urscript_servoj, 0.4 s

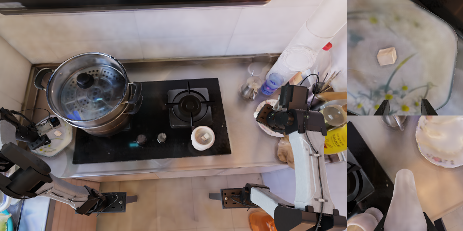R joints -9 75 77 -69 0 25, 285 -354 233, 39 -6 -92, -52 -83 -17, 34. L joints 46 111 84 -60 5 97, 271 565 76, 9 -4 -99, -78 -62 -5, 36. Camera 28 5 924, 37 -2 -93, -3 -100 0
servoj([-0.1500, 1.3031, 1.3417, -1.2040, -0.0051, 0.4407]) # right
rq_move(162) # right
servoj([0.7983, 1.9398, 1.4623, -1.0501, 0.0922, 1.6927]) # left
rq_move(155) # left

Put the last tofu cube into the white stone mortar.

rq_move(193) # right
servoj([0.7820, 1.9655, 1.4686, -0.9569, 0.2028, 1.4484]) # left
